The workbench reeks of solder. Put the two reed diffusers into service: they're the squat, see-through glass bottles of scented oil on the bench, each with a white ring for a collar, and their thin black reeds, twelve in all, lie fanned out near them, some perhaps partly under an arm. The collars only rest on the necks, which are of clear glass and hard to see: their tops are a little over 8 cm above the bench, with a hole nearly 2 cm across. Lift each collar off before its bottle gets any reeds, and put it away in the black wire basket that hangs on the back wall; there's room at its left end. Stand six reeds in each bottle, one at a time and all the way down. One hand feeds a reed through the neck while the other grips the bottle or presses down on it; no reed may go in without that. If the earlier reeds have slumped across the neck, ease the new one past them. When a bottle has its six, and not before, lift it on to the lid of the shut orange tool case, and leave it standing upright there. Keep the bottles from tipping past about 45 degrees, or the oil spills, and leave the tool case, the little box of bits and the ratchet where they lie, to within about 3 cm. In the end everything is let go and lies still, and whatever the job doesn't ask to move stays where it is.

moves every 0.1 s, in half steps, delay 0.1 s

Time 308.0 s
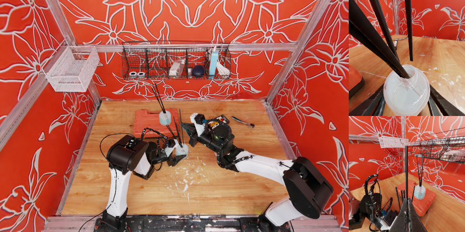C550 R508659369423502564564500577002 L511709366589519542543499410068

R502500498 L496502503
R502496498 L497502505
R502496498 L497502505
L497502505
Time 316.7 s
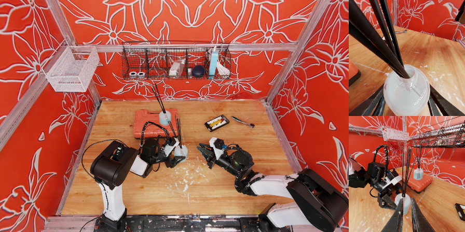C550 R527678353423502563563500577016 L510705360587533537543486411068

R502494500 L513376532537498482490
R502496500 L513370534541498482490
L515370536541498482490
L515372536541498482490
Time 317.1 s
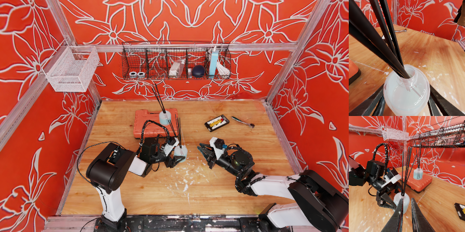C550 R527677353423502564564500577016 L509703359586535537544485411068

L515368536543498481490
L516370538543498479490
L516374540543498479490
L516378540543498479490
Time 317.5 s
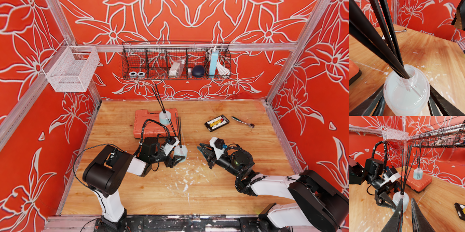C550 R527677353423502564564500577016 L509702359586535537544485412068

L516380542545498479490
L516378542545498479490
L516376542545500479490
L516384538543500479490
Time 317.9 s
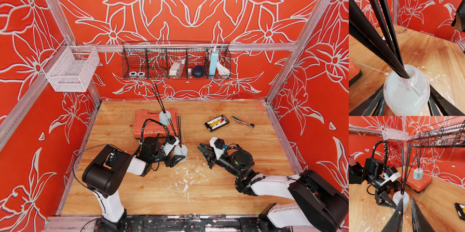C550 R527677353423502564564500577016 L510700360586534537544486411068

L512408528537500482490
L505442517526500489490
L502466510519500492490
L502474508515500493490
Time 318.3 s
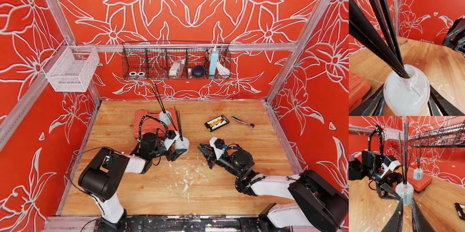C550 R527677353423502564564500577016 L511690363588525541544494410068

L503478505513500495490
L503486504507500496490
L500494500
hold
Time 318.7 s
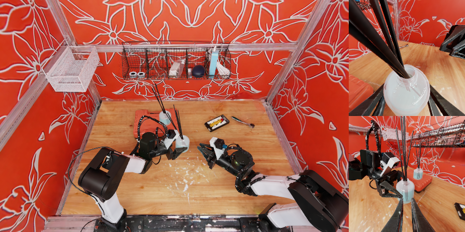C550 R527677353423502564564500577016 L511687364588520542544498410068

hold
L500504498
L500504498
L500504498
L500504500
L500504500
L500504500
L500504500
L498504500
L498504500
L500504498
R500500500500500498540 L474504515500496500490
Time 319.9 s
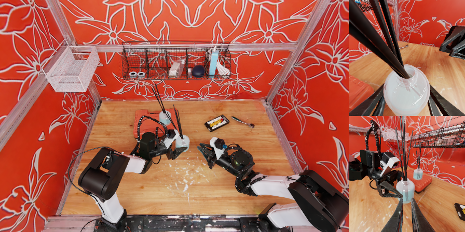C550 R527677353423502564564500577016 L511687364588520543544498410068

R500500500500500498540 L449504531500492500490
R500500500500500498540 L451504530500492500490
R500500500500500498538 L442504536498492500490
R500500500500500498529 L442504534498494502490
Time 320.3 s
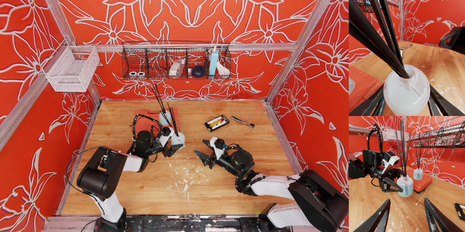C550 R527677353423502564564500577073 L505687368586519547548498413068

R500498500500500500511 L429504543500492502490
L447502533
R500496500 L451502532500496502490
R500494500 L450508534500498502490
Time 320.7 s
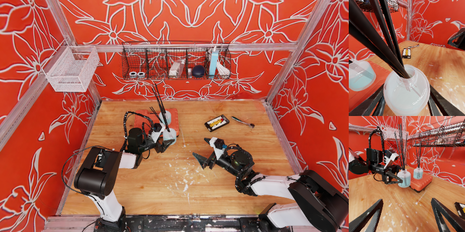C550 R527678353423503564564500577092 L495686374583519553554498416068

R500496500 L434510546498494502490
L425514556498492502490
L429516555496492501490
L438516549496494501490
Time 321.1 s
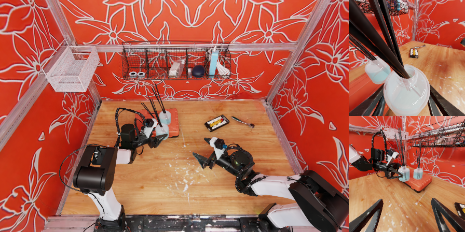C550 R527677353423502564564500577092 L485685382579519558560499420068

L439516553496494501490
L440518555496494501490
L445518554496494501490
L446520556496494501490
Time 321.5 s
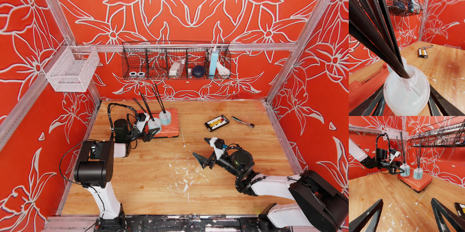C550 R527677353423502564564500577092 L473685393575518564565499424068

L447520560496494501490
L452520554496494501490
L452520554494492501490
L457522549494494501490
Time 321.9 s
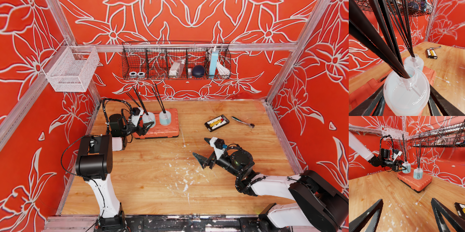C550 R527677353423502563564500577092 L466685401572518567569499427068

L461522549494494501490
L463524542494494501490
L474534524494496501490
L484542511494498501490
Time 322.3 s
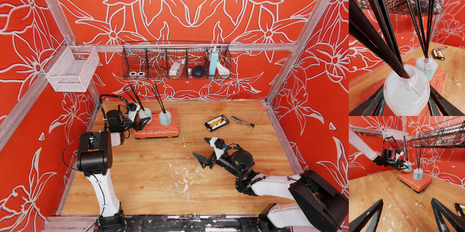C550 R527677353423502564564500577092 L461685408569518570571499430068

L489540506
L491538504
L491534504
L491534504
